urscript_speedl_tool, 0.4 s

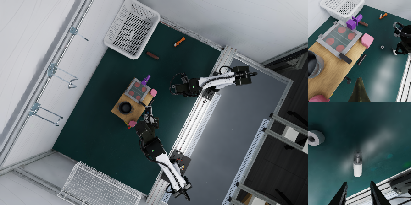R 229 1324 131, 3 100 -8, 94 0 35, 40. L -22 1108 -14, -2 71 70, 100 0 2, 0. Camera 1378, 0 100 4, 100 0 0

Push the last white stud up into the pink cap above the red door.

speedl(in_tool([-0.006, 0.006, 0.063, -0.01, -0.01, 0.01]), a=5) # right
rq_move(144) # right
speedl(in_tool([0.000, 0.000, 0.000, 0.00, 0.00, 0.00]), a=5) # left
rq_move(255) # left
